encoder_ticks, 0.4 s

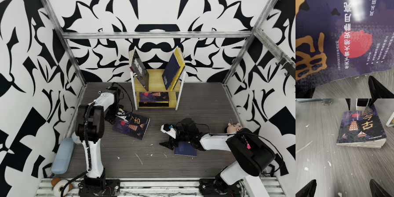R joints 33 91 30 22 -34 -26, 248 -29 60, 22 82 -53, 97 -25 1, 84. L joints -6 120 88 -56 -5 106, 403 277 27, 4 8 -100, -93 37 -1, 84. Camera -120 67 891, 62 -1 -78, -1 -100 0
2428,3085,2385,2301,1659,1748,84,1975,3411,3053,1414,1994,3258,84

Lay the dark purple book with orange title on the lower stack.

2419,3104,2374,2336,1611,1758,84,1976,3444,3047,1431,1997,3258,84
